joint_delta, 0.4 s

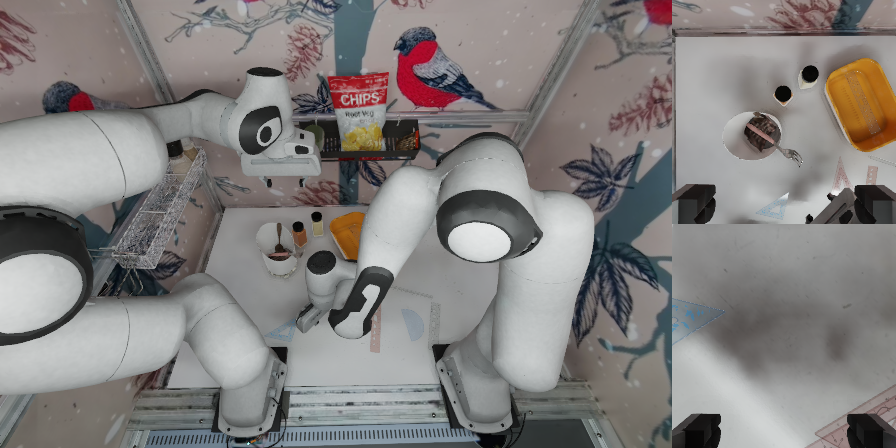R joints 61 20 7 -148 -10 168 77, 152 106 56, 0 1 -100, 71 -70 -1, 71. L joints -46 -35 26 -142 16 109 16, 371 204 394, 0 1 -100, 0 -100 -1, 78. Camera -210 69 894, 65 0 -76, -1 -100 -1

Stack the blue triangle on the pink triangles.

R479521535544460468379501 L500500500500500500500501
